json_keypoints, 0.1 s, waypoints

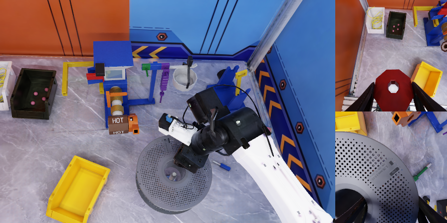R 247 -153 214, 16 25 -95, 84 -54 -1, 76. L 212 327 299, 60 5 -80, 8 -100 0, 64. Camera 6 2 847, 50 -16 -85, -9 -99 14
{"right": {"points": [227.8, -183.7, 328.4, 206.6, -127.4, 214.1, 286.8, -179.5, 213.6]}, "left": {"points": [140.0, 321.0, 395.1, 215.7, 285.2, 299.5, 208.7, 368.5, 299.4]}}

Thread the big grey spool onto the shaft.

{"right": {"points": [226.4, -183.5, 316.3, 211.0, -131.5, 201.8, 279.1, -175.9, 201.3]}, "left": {"points": [139.6, 319.7, 395.3, 215.3, 291.6, 299.7, 208.7, 362.0, 300.0]}}
